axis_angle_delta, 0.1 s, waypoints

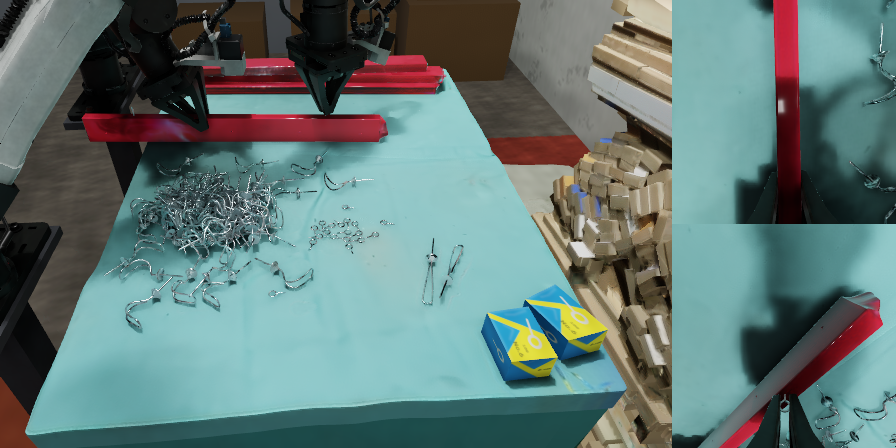R 366 61 57, 0 0 -100, 56 -83 0, 7. L 185 71 34, 42 -3 -91, -7 -100 0, 15. Camera 331 -604 391, 6 76 -64, 100 -7 0

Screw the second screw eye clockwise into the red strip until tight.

right position: 0.0 -0.2 -0.3; rotation: -0.02 0.02 -1.00 21.8; gripper: 0.0
left position: -0.1 0.0 0.0; rotation: 0.06 0.65 -0.75 0.8; gripper: 0.0
